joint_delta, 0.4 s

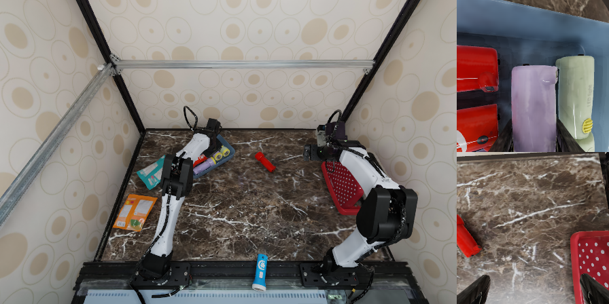R joints -2 96 80 -39 1 0, 437 -321 172, 56 -2 -83, -4 -100 0, 93. L joints -17 144 126 -47 -5 -57, 564 145 40, 42 -4 -91, 58 -75 30, 36. Camera -124 68 879, 63 -1 -78, 0 -100 1

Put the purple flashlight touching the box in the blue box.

L500507487534502504464
